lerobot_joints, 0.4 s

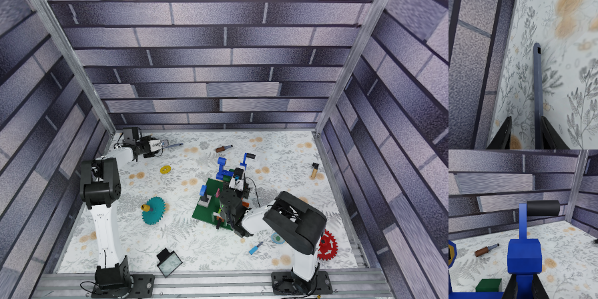R joints 52 105 39 63 70 5, 356 -114 173, 95 -32 -3, -32 -95 -1, 14. L joints 6 134 97 -6 27 81, 603 284 63, 68 -40 -61, -71 -19 -67, 33. Camera -115 -36 903, 63 -1 -78, -2 -100 0
{"right_j1.pos": 51.6, "right_j2.pos": 105.5, "right_j3.pos": 38.6, "right_j4.pos": 62.9, "right_j5.pos": 69.7, "right_j6.pos": 4.7, "right_grip.pos": 15, "left_j1.pos": 5.6, "left_j2.pos": 134.0, "left_j3.pos": 96.7, "left_j4.pos": -5.6, "left_j5.pos": 27.2, "left_j6.pos": 81.1, "left_grip.pos": 35}

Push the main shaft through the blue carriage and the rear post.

{"right_j1.pos": 51.6, "right_j2.pos": 105.5, "right_j3.pos": 38.6, "right_j4.pos": 62.9, "right_j5.pos": 69.7, "right_j6.pos": 4.7, "right_grip.pos": 0, "left_j1.pos": 5.7, "left_j2.pos": 135.2, "left_j3.pos": 96.7, "left_j4.pos": -7.4, "left_j5.pos": 29.5, "left_j6.pos": 81.6, "left_grip.pos": 34}
